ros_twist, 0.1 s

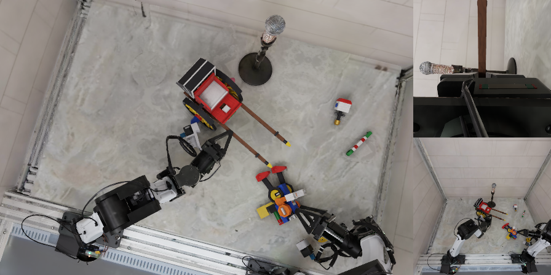R 224 -320 70, 35 84 -42, 24 -51 -82, 43. L 394 -46 115, 88 -47 1, -2 -5 -100, 10. Camera 236 -15 1139, 13 3 -99, 24 -97 0

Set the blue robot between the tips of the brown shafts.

right_twist: {linear: {x: 0.000, y: 0.004, z: 0.004}, angular: {x: 0.03, y: 0.01, z: 0.00}}
right_gripper: {position: 0.043}
left_twist: {linear: {x: 0.000, y: 0.000, z: 0.000}, angular: {x: 0.00, y: 0.00, z: 0.00}}
left_gripper: {position: 0.000}
